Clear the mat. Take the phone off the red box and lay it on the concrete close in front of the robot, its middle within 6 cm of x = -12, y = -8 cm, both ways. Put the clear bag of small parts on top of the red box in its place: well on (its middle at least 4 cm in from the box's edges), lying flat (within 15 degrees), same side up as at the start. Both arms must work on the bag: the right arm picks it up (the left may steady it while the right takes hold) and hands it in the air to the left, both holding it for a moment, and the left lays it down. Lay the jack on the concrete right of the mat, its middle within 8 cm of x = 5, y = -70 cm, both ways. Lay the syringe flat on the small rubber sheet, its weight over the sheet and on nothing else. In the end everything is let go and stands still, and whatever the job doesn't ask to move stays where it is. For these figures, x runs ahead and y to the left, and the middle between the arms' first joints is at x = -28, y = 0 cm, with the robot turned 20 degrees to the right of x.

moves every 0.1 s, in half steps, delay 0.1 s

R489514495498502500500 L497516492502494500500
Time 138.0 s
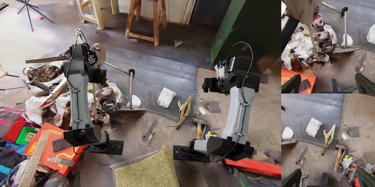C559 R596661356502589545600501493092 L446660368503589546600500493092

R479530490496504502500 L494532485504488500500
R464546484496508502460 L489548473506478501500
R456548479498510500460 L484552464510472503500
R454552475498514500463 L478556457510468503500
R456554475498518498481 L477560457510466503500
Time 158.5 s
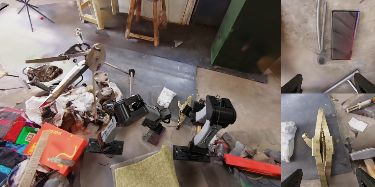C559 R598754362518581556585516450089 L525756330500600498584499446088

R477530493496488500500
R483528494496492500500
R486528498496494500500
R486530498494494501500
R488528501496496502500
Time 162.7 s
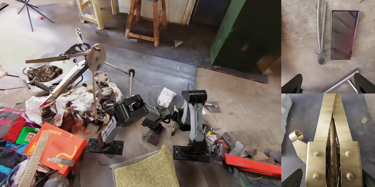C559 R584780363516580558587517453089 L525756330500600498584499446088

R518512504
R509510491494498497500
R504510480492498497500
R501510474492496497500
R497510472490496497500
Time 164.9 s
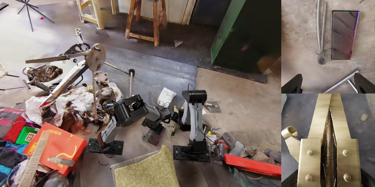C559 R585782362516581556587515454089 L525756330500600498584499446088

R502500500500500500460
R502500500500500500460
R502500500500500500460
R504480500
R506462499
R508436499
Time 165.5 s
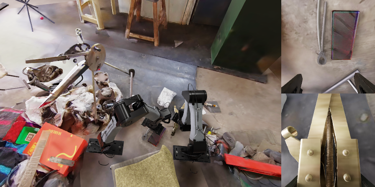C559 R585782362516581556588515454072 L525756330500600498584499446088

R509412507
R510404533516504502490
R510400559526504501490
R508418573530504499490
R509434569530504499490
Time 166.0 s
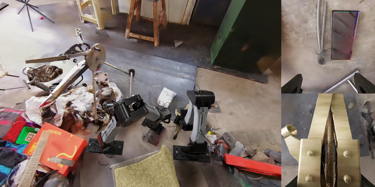C559 R585774353515588545588509454072 L525756330500600498584499446088

R510450559526504499490
R508456553522504498490
R510456555524504499490
R510454555524504499490
R508458553522504500490
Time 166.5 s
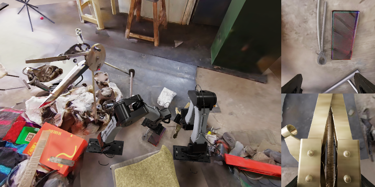C559 R586772355515587548588510454072 L525756330500600498584499446088

R505464545518502500490
R503478530512502499490
R502490518506500499490
R501496512
R501496510
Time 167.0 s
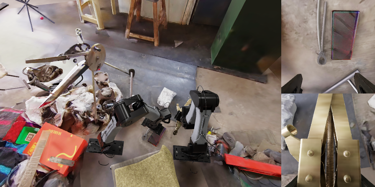C559 R586768359515583554588514454072 L525756330500600498584499446088

R501496508
R502498504
hold
hold
R511498511500504500490
R522498520502506500490
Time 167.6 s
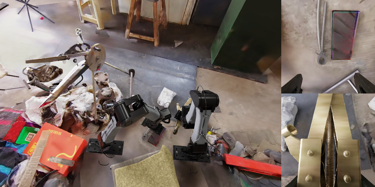C559 R586767360516582555588514454072 L525756330500600498584499446088

R537498530502508500490
R542498535500510502490
R546500537498510502490
R548498543500510504490
R552496554504510504490
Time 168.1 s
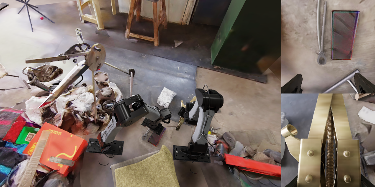C559 R596767367522582553583513446072 L525756330500600498584499446088

R554494558504510504490
R556496558504510504490
R554502554501510506490
R554506554499510506490
R554512554499510506490
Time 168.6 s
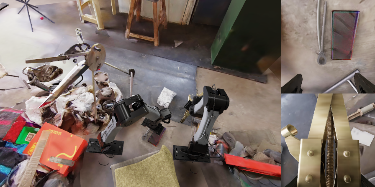C559 R609765379527581553577514438072 L525756330500600498584499446088

R553518552499510506490
R553522548497510508490
R553522546497512508490
R555520552499512508490
R556516556501514508490
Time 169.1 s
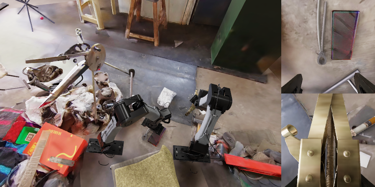C559 R623764389532581550571514431072 L525756330500600498584499446088

R558514559501516508490
R560512559501516506490
R562512559503518506490
R564512559503518506490
R568512558504520504490
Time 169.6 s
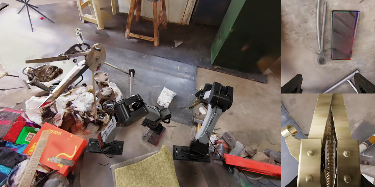C559 R635765400535581546564515425072 L525756330500600498584499446088

R568510558504520504490
R570508558504520502490
R570504560504520502490
R572502562504520502490
R571508564506520503490
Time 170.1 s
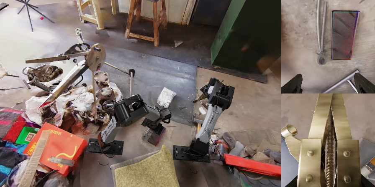C559 R648766411539582542555515418072 L525756330500600498584499446088

R571516564508520501490
R562522555506518501490
R554524544504516502490
R543528533504514502490
R537526530506512501490
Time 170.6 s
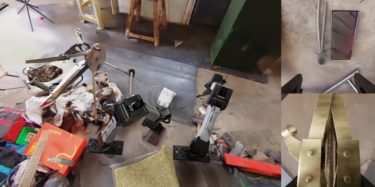C559 R660771421541583538547516413072 L525756330500600498584499446088

R531524526506512499490
R526524523506510499490
R522526519506508499490
R519528514504508500490
R515530510504508500490
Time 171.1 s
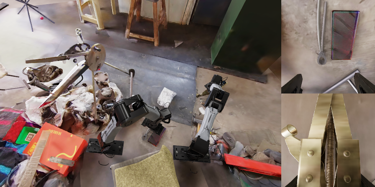C559 R664778424543582537544517412072 L525756330500600498584499446088

R515526510504506500490
R513518507504506498490
R511518505504506498490
R506524501
R506530499
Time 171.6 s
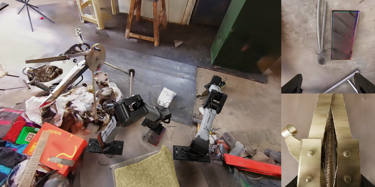C559 R665781425544582538543518412072 L525756330500600498584499446088

R502532498
R502526496
R501520494
R499520492
R499520492
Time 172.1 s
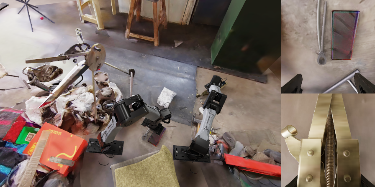C559 R666781426545581538543518412071 L525756330500600498584499446088

R499522492
R499522492
R499520492
R499520492
R499520492
R499520492
R499520494
R499520494
R497518492
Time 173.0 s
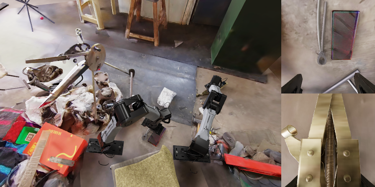C559 R666781426545580539542519411071 L525756330500600498584499446088

R495518491
R495520489
R495518491
R495518491496498504522
R495518491496498504522
R495518489496498504518
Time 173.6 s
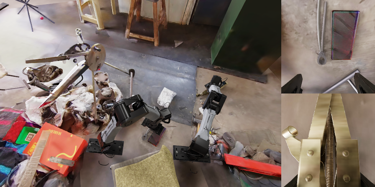C559 R667781427546580539541520411083 L525756330500600498584499446088

R488528485493498505500
R481530486493498505500
R481530486493498505500
R483526488493498505500
R487514495493498505500
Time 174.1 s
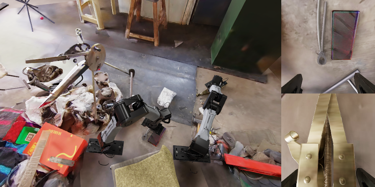C559 R668781426547579539541520411092 L525756330500600498584499446088

R475490489496498504500
R465464488
R468434480
R478406481
R497378492
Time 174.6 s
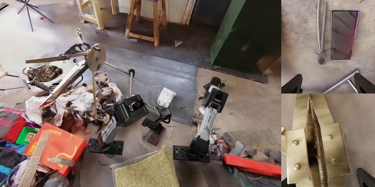C559 R663782421543583535541517410092 L525756330500600498584499446088

R507382507509500495500
R499374506512498497500
R489376493512496501500
R485384490512496503500
R469396493517492508500
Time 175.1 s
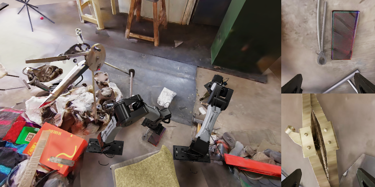C559 R660771416542584534541516410092 L525756330500600498584499446088

R451414491519490512500
R431436482518486518500
R421448483518486522500
R415450485520484522500
R413448490520484522500
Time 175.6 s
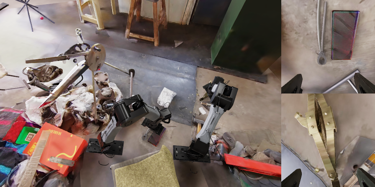C559 R649764408531586540543525413092 L525756330500600498584499446088

R406446494522482522460 L495492511499496492500
R404448498522482522460 L491486523498492482500
R402452493521482524478 L484474536493486471500
R402456491519482524500 L483466544492484463500
R403458489519482524500 L483462546488484459500
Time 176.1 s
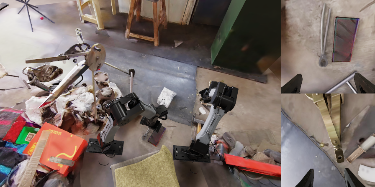C559 R633764401515586548545537419051 L523754335510600499587491452088

R403460489519482524500 L483462542487486456500
R401460489519482524500 L484464540487486454500
R401462487519482524500 L486462537487488452500
R401464487519482524500 L486462535487488452500
R401466485519480526500 L488460535487488450500
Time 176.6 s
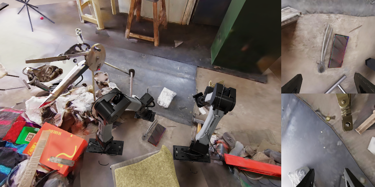C559 R617764394500584554545548425050 L518748347538593499587464467088

R401466483517480526500 L490458535487488450500
R401466483517480526500 L490456535487490450500
R401466483519482526500 L492454537488490448500
R401468483519482526500 L492452537490488447500
R400470479515482528500 L490454535490488447500
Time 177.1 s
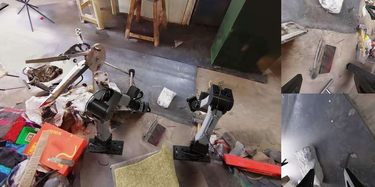C559 R602765388485579559544559432050 L514742357561580501578441480088

R400472477515482528500 L489456531486488448500
R400474475515482528500 L489458531484488448500
R401480471513482530500 L489464531482488448500
R399496471507482529500 L485468529477488449500
R403512471503482526500 L485472523477488451500
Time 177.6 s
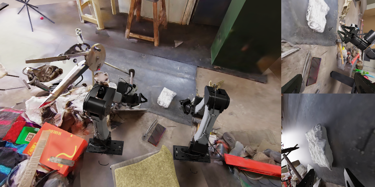C559 R584763384468568566540573444050 L510732371583554511555417489088

R422516473500486522500 L491480509478492461500
R439518485498490518500 L494486501475496467500
R452516497498492514500 L492490499477496471500
R455516503499492510500 L492492503481496474500
R462510512503492508500 L492496501480496478500
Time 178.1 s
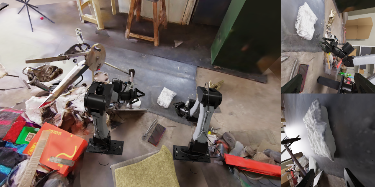C559 R572768380458565564536576446050 L508726378592535517536407496088

R470500519505494507500 L492502495482498482500
R474500519506494505500 L493504493484498484500
R478500518504494504500 L493504493483500486500
R480502520504496502500 L492506495483500486500
R480502520504496502500 L492504497485498486500
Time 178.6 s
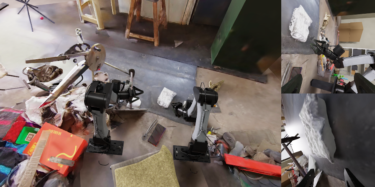C559 R569771381456564563535577447050 L507724380594527519527404500088

R480502518504496502500 L492504499487498487500
R484498516506496503500 L493510491485500490500
R487492513506496501500 L495514489485502494500
R487492511 L495512487489502495500
R487490511 L497512490492502497500
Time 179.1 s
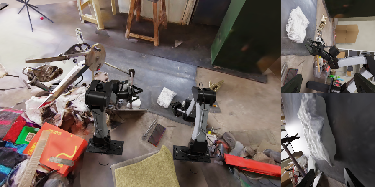C559 R568773383455563563534578447050 L506723381595523520523403503088

R489490511 L497512490492504497500
R489490511 L497512490492504497500
R491490509 L497510492494502497500
R495492508 L499506494
R497494506 L498502496
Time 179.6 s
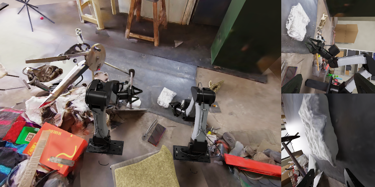C559 R567772383454562563535578448050 L506724381596522519522403506088

R500494504
R500494504
R500496502
R500496502
R500496502
R500496502
R500496502
R500496502
R500496502
R500496502
R500496502
R495504511
R488512521
R478524532
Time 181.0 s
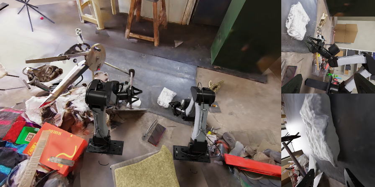C559 R566772384454562563535578449050 L506724380596522518521402507088

R479538528
R485546508490504501500
R492548501488506501500
R492550501488506501500
R492554499488506499500
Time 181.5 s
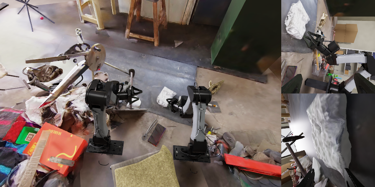C559 R561772393452558566535581454050 L506724380596522518521402507088

R495554491488506499500
R497554490488504499500
R497554488486504498500
R497542490490502499500
R497538492490504499500
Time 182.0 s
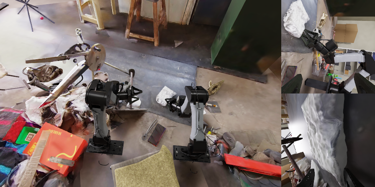C559 R560776395453559566535581453049 L506724380596522518521402507088

R497542492490502499500
R497538490490502501500
R499536488490502501500
R502534484490502501500
R502534484490502501500
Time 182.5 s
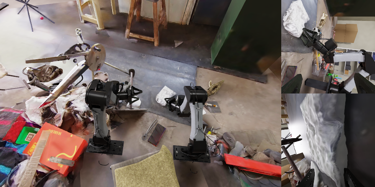C559 R559777396453559566535581452049 L506724380596522518521402507088

R502534482490502501500
R502534482490502501500
R502528482492502499500
R501516490
R500506496
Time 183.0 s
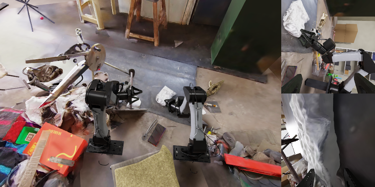C559 R559780394454561564535579449049 L506724380596522518521402507088

hold
hold
hold
hold
R497482512502504500510
R493466523504508500510
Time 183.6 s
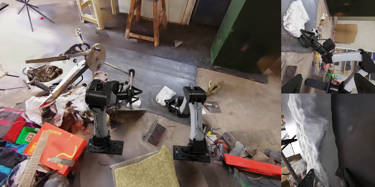C559 R559780394454561564535579449052 L506724380596522518521402507088

R492476519502512500506
R495486513500514500500
R497492510500514500500
R497498506498514500500
R495498510498516500500
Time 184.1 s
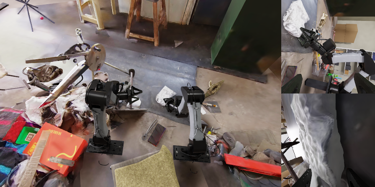C559 R557780396458562566532579447059 L506724380596522518521402507088

R495498511498518500500
R497498510500514500500
R501498506500510500500
R504498504500506500500
R506498505
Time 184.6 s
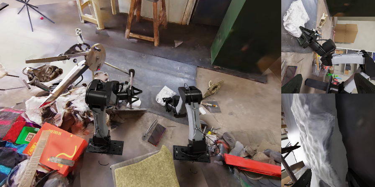C559 R556780397463562569529578444059 L506724380596522519521402507088

R504498504
R504498504
R504498502
R504498502
R504498502
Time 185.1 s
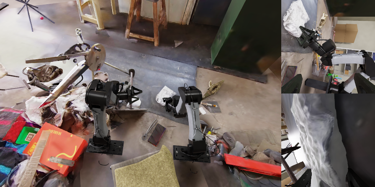C559 R556780397464562569528578444059 L506724380596522519521402507088

hold
hold
hold
R502498502500500500460
R502500502500500500460
R500498502500500502461
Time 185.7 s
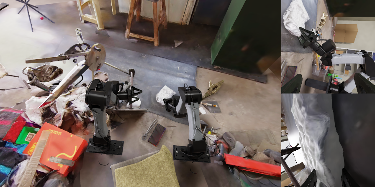C559 R556780397465563569528578444040 L506724380596522519521402507088

R498498502502500502461
R500498500500500502461
R500480500
R498462500
R496436498502496502490
R494412497504492504490
